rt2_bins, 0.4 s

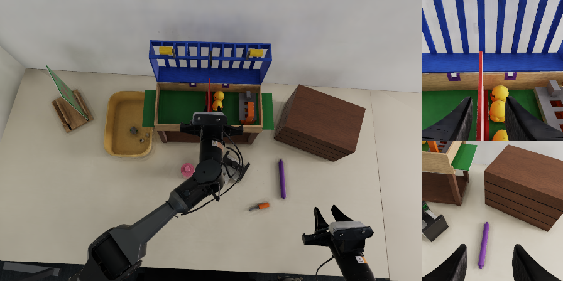R 236 -319 274, 81 13 -57, 16 -99 -1, 40. L 493 -16 277, 91 1 -42, 1 -100 1, 27. Camera 195 -3 1002, 28 -2 -96, 5 -100 3

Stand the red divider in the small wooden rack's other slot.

0 128 128 128 128 128 128 152 128 128 128 128 128 128 184
